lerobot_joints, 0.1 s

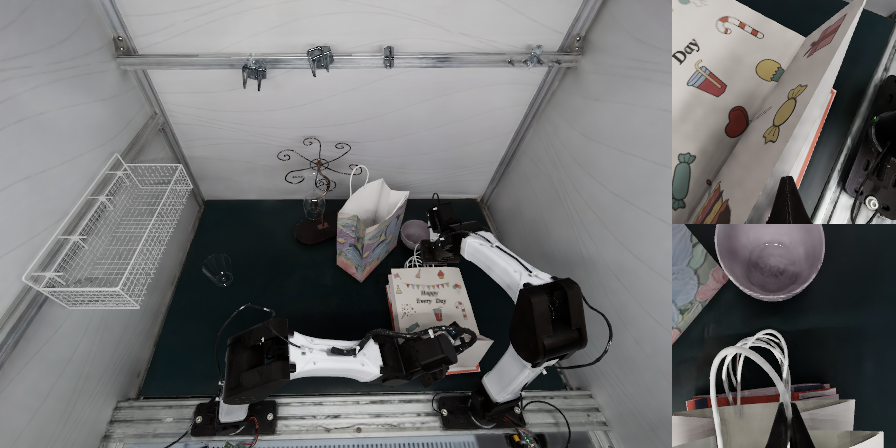R joints 12 98 76 -47 9 13, 390 -246 132, 39 -8 -92, -5 -100 6, 3. L joints -83 109 77 -17 -15 -16, 109 -186 118, 33 -60 -73, -87 -49 0, 0. Camera -124 65 890, 65 -2 -76, -2 -100 1
{"right_j1.pos": 12.4, "right_j2.pos": 97.6, "right_j3.pos": 75.9, "right_j4.pos": -47.0, "right_j5.pos": 9.0, "right_j6.pos": 12.6, "right_grip.pos": 3, "left_j1.pos": -82.9, "left_j2.pos": 108.9, "left_j3.pos": 76.7, "left_j4.pos": -16.7, "left_j5.pos": -14.6, "left_j6.pos": -15.9, "left_grip.pos": 0}

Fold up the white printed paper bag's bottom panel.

{"right_j1.pos": 13.1, "right_j2.pos": 96.7, "right_j3.pos": 69.6, "right_j4.pos": -42.3, "right_j5.pos": 9.8, "right_j6.pos": 12.6, "right_grip.pos": 0, "left_j1.pos": -77.5, "left_j2.pos": 114.5, "left_j3.pos": 85.5, "left_j4.pos": -27.8, "left_j5.pos": -8.6, "left_j6.pos": -11.9, "left_grip.pos": 0}
